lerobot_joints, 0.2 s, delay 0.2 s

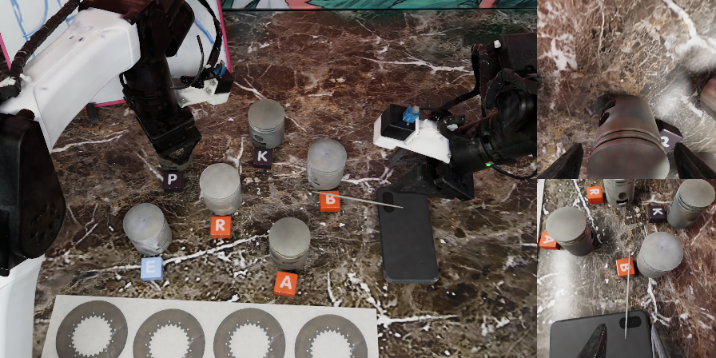R joints 7 100 72 -50 -40 -74, 338 -159 111, 9 65 -76, 99 -11 2, 36. L joints -16 132 117 -74 -1 39, 430 171 56, -2 0 -100, -84 -54 1, 78. Camera 5 0 713, 48 2 -88, 1 -100 -2
{"right_j1.pos": 6.6, "right_j2.pos": 99.6, "right_j3.pos": 71.5, "right_j4.pos": -49.7, "right_j5.pos": -39.9, "right_j6.pos": -73.8, "right_grip.pos": 39, "left_j1.pos": -16.3, "left_j2.pos": 132.4, "left_j3.pos": 116.5, "left_j4.pos": -74.1, "left_j5.pos": -0.7, "left_j6.pos": 39.4, "left_grip.pos": 85}

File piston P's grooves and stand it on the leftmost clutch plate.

{"right_j1.pos": 6.0, "right_j2.pos": 100.6, "right_j3.pos": 71.8, "right_j4.pos": -50.9, "right_j5.pos": -40.6, "right_j6.pos": -73.7, "right_grip.pos": 40, "left_j1.pos": -16.3, "left_j2.pos": 132.4, "left_j3.pos": 116.5, "left_j4.pos": -74.1, "left_j5.pos": -0.7, "left_j6.pos": 39.4, "left_grip.pos": 85}
